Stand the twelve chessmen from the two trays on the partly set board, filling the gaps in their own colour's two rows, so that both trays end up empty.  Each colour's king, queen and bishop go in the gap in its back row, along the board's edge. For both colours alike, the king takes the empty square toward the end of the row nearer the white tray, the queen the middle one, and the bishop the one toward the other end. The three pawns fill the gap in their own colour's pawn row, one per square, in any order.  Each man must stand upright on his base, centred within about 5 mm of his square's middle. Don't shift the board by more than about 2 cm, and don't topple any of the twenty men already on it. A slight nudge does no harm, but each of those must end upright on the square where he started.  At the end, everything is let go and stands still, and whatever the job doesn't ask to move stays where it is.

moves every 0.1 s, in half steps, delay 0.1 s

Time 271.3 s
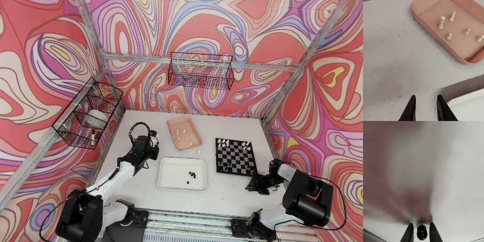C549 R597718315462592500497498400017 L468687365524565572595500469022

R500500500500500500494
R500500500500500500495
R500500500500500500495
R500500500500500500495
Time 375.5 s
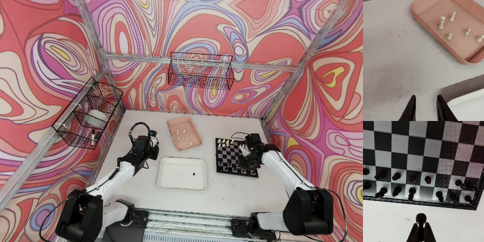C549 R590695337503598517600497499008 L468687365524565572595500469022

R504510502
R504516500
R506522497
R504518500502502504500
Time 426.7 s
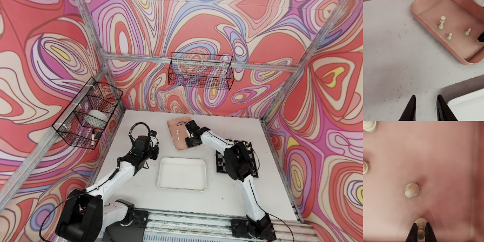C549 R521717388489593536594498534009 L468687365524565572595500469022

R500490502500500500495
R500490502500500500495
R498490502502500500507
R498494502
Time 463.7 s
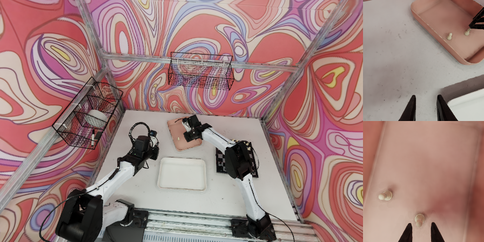C549 R516709399475586545586498551020 L468687365524565572595500469022

R496542496
R496544496
R496536496
R496530496
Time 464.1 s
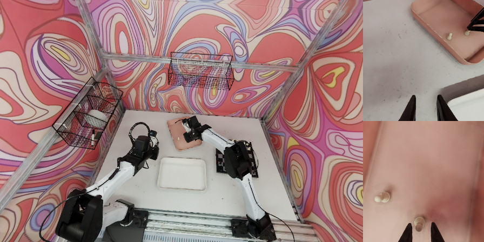C549 R516712399475586545586498551020 L468687365524565572595500469022

R496524496
R495524494
R497524494
R497524494
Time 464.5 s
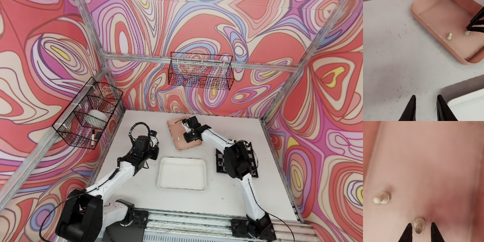C549 R515712399475585546586498551020 L468687365524565572595500469022

R497522494
R498514496
R498506498
hold
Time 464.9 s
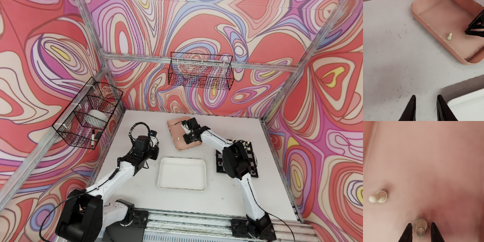C549 R515716398475586544586498551020 L468687365524565572595500469022

hold
hold
hold
R500498500500502500495
R500498500500502500495
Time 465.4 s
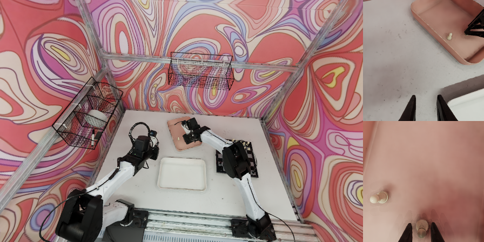C549 R515715398475586545586499551019 L468687365524565572595500469022

R500498500500500500494
R500498500500500498494
R500498500500500498495
R500498500500500498495
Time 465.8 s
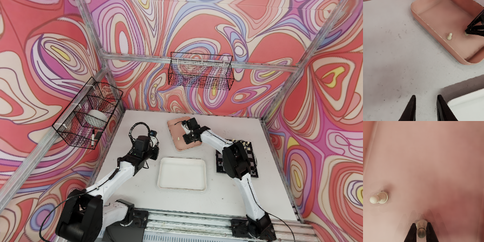C549 R515715398475586545586499550011 L468687365524565572595500469022

R500498500500500498495
R502498500500500500495
R502498500500500500495
R502498500500500500495
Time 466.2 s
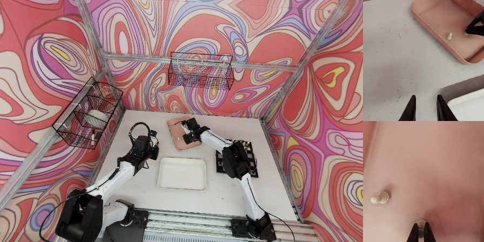C549 R515715398475586545586499550007 L468687365524565572595500469022

R502498500500500500507
hold
R502484500
R502470500
R502452500
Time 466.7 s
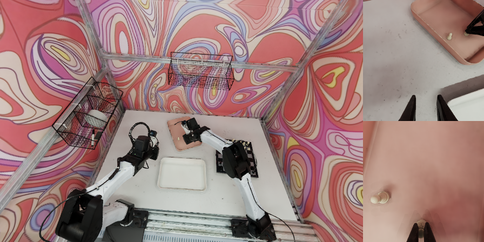C549 R515715398475586544586499550008 L468687365524565572595500469022

R500432504
R506404503
R514384501504502502500
R541388490502508502500
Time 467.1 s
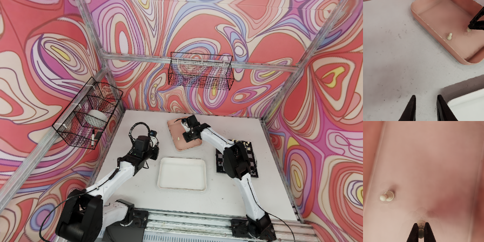C549 R515710398476587543586499550008 L468687365524565572595500469022

R565392486504514502500
R575398483506516501500
R593424485504520502500
R601450485504522502500
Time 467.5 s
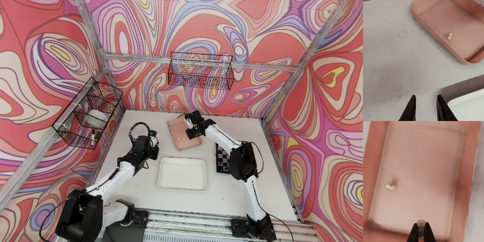C549 R521698395478587544588498547008 L468687365524565572595500469022

R603470480502522502500
R572470491506516503500
R564458500511516505500
R568454500515518507500
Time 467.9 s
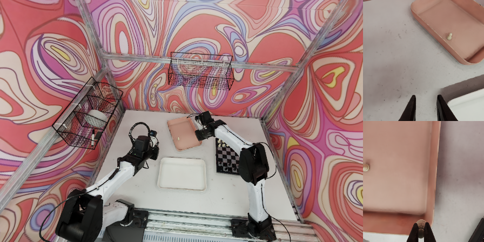C549 R535698391484589542592498538008 L468687365524565572595500469022

R584458492513520505500
R570458500513518505500
R571458504514518505500
R572462497514518505500
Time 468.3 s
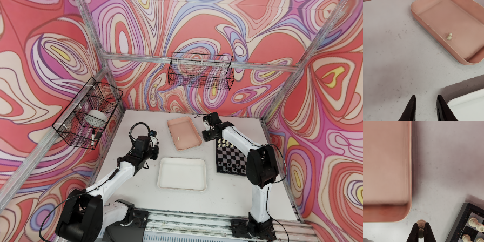C549 R546697389488589544595498531008 L468687365524565572595500469022

R587468488510520503500
R568464498513516505500
R570462500514516505500
R572466495512516503500
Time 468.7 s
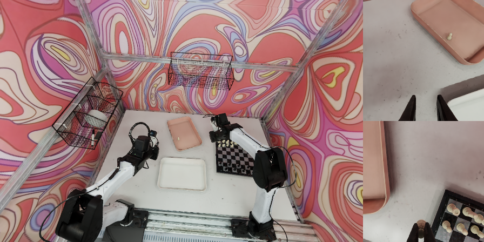C549 R557696387491589545597498523008 L468687365524565572595500469022

R585470488510520503500
R568468496512516503500
R570468494512516503500
R572470491512516503500
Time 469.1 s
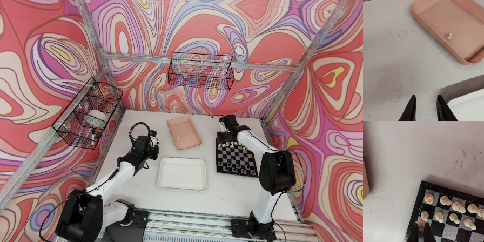C549 R569696385495589546599498514008 L468687365524565572595500469022

R587472486510518501500
R568472492510514501500
R568474492510514501500
R561478490510512501500
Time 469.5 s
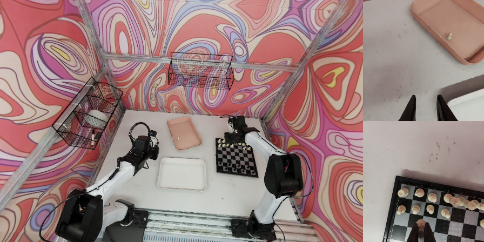C549 R580695383500588547600498504008 L468687365524565572595500469022

R563482486510512501500
R555478491510510501500
R546480496512506501500
R534482497512504501500
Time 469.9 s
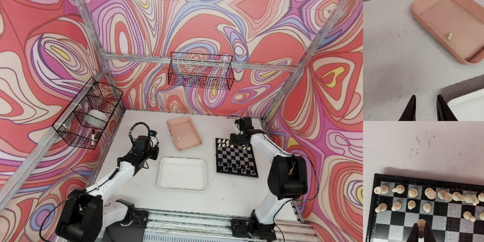C549 R589696381503588547600498497008 L468687365524565572595500469022

R530486495510502501500
R528486497510502501500
R524482500510502501500
R516480501510500501500
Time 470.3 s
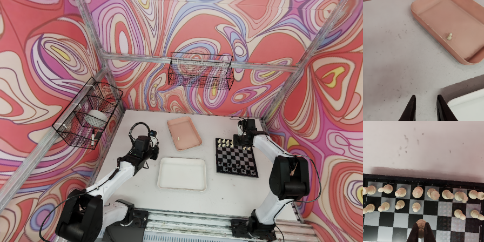C549 R594697380505588547600497494008 L468687365524565572595500469022

R512484501510500501500
R510488499510498501500
R512494499510500501500
R510490501510500501500
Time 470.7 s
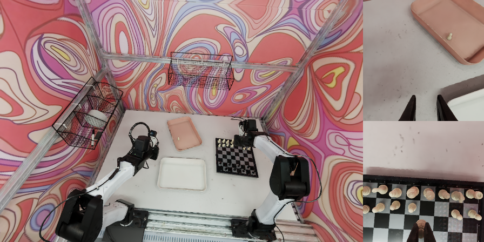C549 R595699379506588547600497493008 L468687365524565572595500469022

R508484503510498501500
R506480503510498501500
R506480503510498501500
R504480502510498501500
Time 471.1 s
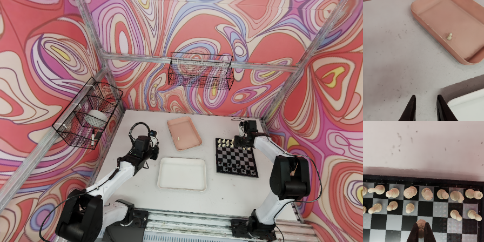C549 R596699379506588547600497493008 L468687365524565572595500469022

R504482502508498501500
R504482502508498501500
R500484504506498501500
R498492502
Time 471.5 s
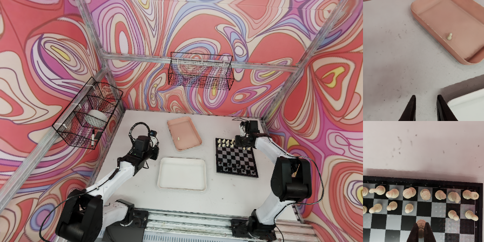C549 R596698379505587550600498493008 L468687365524565572595500469022

hold
hold
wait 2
R502516502
R504528504
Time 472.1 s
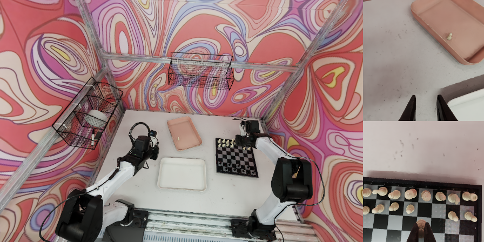C549 R596697380505586551600498494008 L468687365524565572595500469022

R507542507
R509552509
R507548509
R505552508
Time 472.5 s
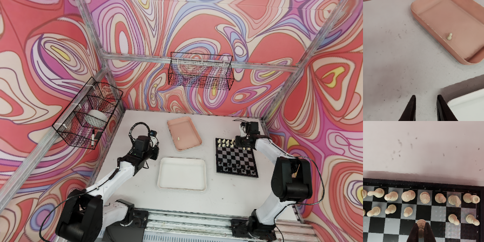C549 R597700380505585552600498493008 L468687365524565572595500469022

R503546506
R503546506
R502540504
R502538504
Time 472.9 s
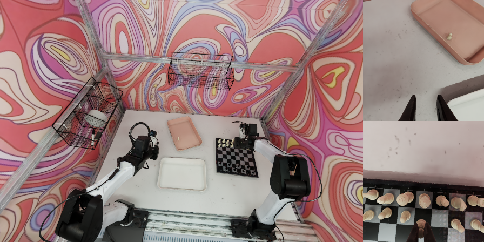C549 R597704381505585552600498494008 L468687365524565572595500469022

R502538502
R502542500
R502542498
R502540500
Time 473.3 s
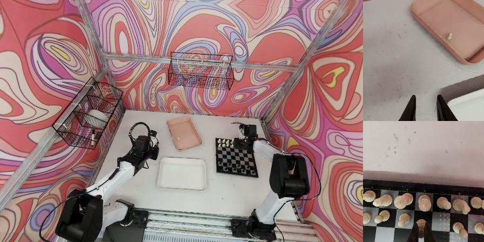C549 R597706381505585553600498494008 L468687365524565572595500469022

R502534500
R502530500
R502528498
R502528498
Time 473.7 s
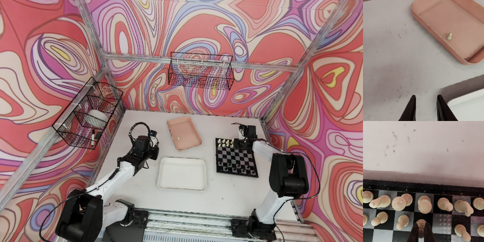C549 R597707381505585553600498494008 L468687365524565572595500469022

R502528498494502501500
R502524496
R502512498
hold
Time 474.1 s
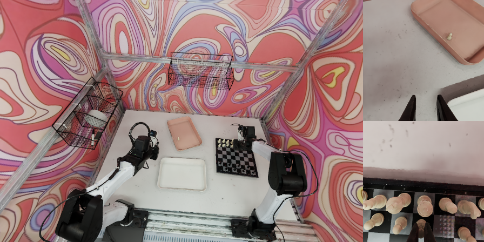C549 R597711381505586551600498494008 L468687365524565572595500469022

hold
hold
R500500500500500500514
R500500500500500500512
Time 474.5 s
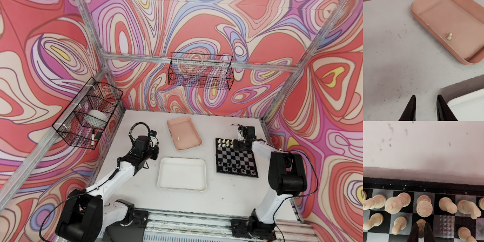C549 R597711381505586551600498494010 L468687365524565572595500469022

R500500500500500500507
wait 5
R500486500
R502472500
R500456500
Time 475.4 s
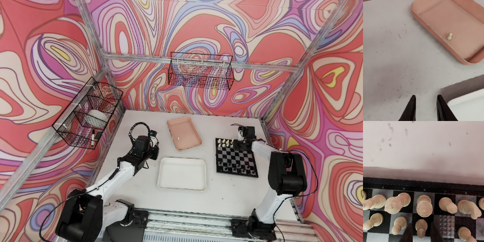C549 R597711381505586551600498494020 L468687365524565572595500469022

R500438502
R501412506
R501392506
R472384507506494499500
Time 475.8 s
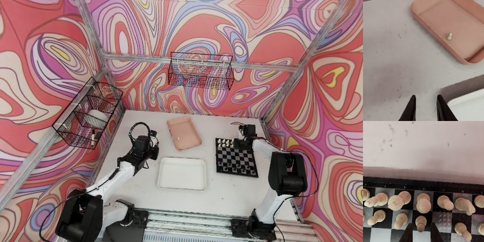C549 R597707381505587549600498493020 L468687365524565572595500469022

R442388507506488499500
R418420508504484500500
R400446505504480500500
R402462505504482500500
